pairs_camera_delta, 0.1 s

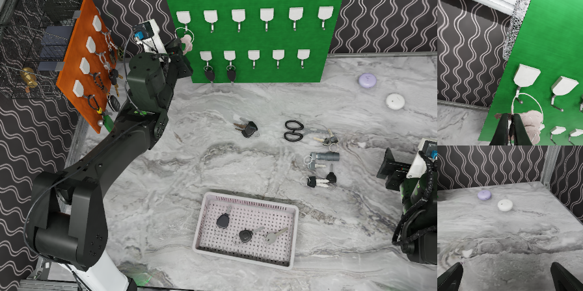R 452 26 810, 26 -68 69, 97 19 -18, 90. L -99 -239 796, 18 -83 53, 89 -9 -45, 5. Camera 868, -11 -45 -89

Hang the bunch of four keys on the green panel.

R: position x=+0 y=+0 z=+0 | L: position x=+3 y=-1 z=+6 rotation rx=+0.1 ry=+0.3 rz=+0.2 grip=-4
